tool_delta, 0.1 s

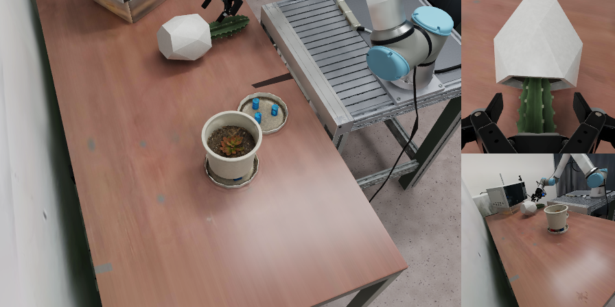R -68 1028 1238, -62 63 -47, -61 0 79, 87. Camera 1153, 0 84 54, 100 0 0

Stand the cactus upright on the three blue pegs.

R492499512500500500501
